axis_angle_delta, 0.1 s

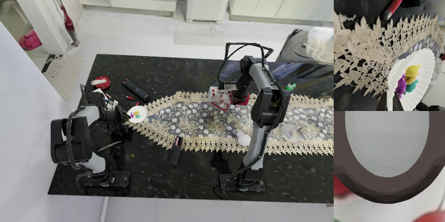R 427 -322 86, -1 6 -100, 99 -11 -2, 77. L 289 241 64, 33 -66 -68, 32 -60 73, 8. Camera -176 44 892, 53 0 -85, 3 -100 2

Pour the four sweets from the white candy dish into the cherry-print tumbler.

right position: 0.0 0.0 0.0; rotation: 0.92 -0.04 0.38 0.1; gripper: 3.6
left position: 0.0 0.0 0.1; rotation: -0.88 -0.47 0.08 0.5; gripper: 0.0
